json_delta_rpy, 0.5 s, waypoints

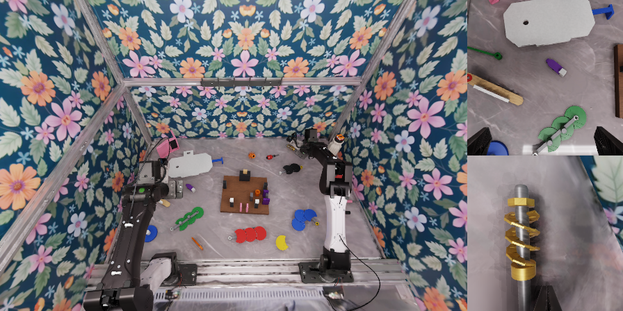R 639 -353 14, 62 -5 -78, 61 -59 53, 0. L 270 316 211, 57 0 -82, 0 -100 0, 94. Camera -119 62 883, 64 -1 -77, -1 -100 0

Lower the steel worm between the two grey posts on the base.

{"right": {"position": {"x": -27.0, "y": 16.2, "z": 0.0}, "rotation": {"roll": 14.6, "pitch": 7.5, "yaw": -18.5}}, "left": {"position": {"x": 0.5, "y": 0.1, "z": -0.8}, "rotation": {"roll": 0.0, "pitch": 0.0, "yaw": 0.3}}}
